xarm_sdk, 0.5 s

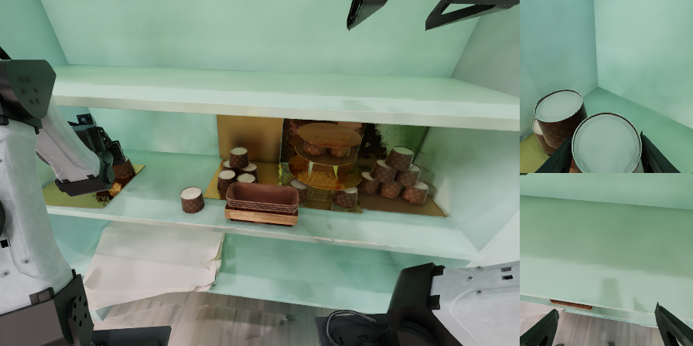R 194 -176 418, 83 -2 -55, -2 -100 2, 92. L 506 436 92, 88 45 -16, 45 -89 0, 58. Camera -94 -4 402, 82 -6 -56, -6 -100 2
right.set_servo_cartesian([194.4, -175.8, 417.7, 178.4, -56.4, 0.3])
right.set_gripper_position(850)
left.set_servo_cartesian([505.9, 436.3, 92.0, -179.8, -81.0, 26.8])
left.set_gripper_position(534)

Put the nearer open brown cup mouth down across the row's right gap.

right.set_servo_cartesian([194.5, -175.9, 418.0, 178.5, -56.5, 0.2])
left.set_servo_cartesian([508.3, 436.9, 91.1, -183.2, -81.1, 30.1])
left.set_gripper_position(526)
